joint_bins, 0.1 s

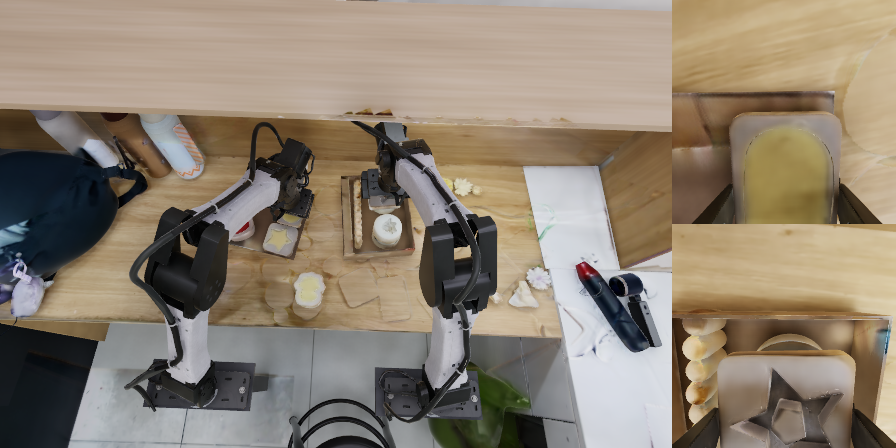R joints 13 124 101 -53 3 8, 463 -147 70, 24 1 -97, 8 -100 1, 79. L joints -21 123 91 -44 -2 -8, 432 83 34, 25 -4 -97, -23 -97 -1, 62. Camera 20 -33 852, 41 1 -91, 3 -100 1

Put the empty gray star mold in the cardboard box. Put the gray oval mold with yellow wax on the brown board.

128 127 127 129 128 128 187 128 128 127 128 128 128 139
